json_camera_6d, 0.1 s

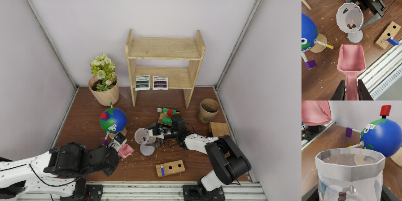R -20 196 812, -97 18 18, -10 -92 39, 77. L -143 237 635, 34 18 92, 76 52 -38, 22. Camera 883, 0 -64 -77
{"right": {"position": [-0.020, 0.196, 0.812], "rotation": [-0.238, -0.353, -0.905, -0.102, -0.917, 0.385], "gripper": 0.077}, "left": {"position": [-0.143, 0.237, 0.635], "rotation": [0.554, -0.832, -0.038, 0.761, 0.524, -0.383], "gripper": 0.022}}

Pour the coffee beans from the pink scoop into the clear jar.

{"right": {"position": [-0.015, 0.142, 0.818], "rotation": [-0.310, -0.369, -0.876, 0.106, -0.929, 0.354], "gripper": 0.064}, "left": {"position": [-0.165, 0.182, 0.640], "rotation": [0.462, -0.861, -0.213, 0.808, 0.507, -0.299], "gripper": 0.016}}
